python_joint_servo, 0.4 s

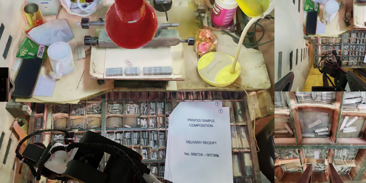R joints 67 144 92 -36 10 66, 194 161 -116, 16 -4 -99, 2 -100 5, 28. L joints 12 77 98 -85 5 11, 273 271 310, 45 0 -89, 0 -100 0, 94. Camera -36 -48 824, 49 -1 -87, -1 -100 0
right.servo_j([1.176, 2.511, 1.599, -0.635, 0.168, 1.150])
right.gripper.move(0.028)
left.servo_j([0.208, 1.349, 1.714, -1.476, 0.091, 0.185])
left.gripper.move(0.094)

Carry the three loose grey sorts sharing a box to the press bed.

right.servo_j([1.171, 2.570, 1.601, -0.529, 0.166, 1.147])
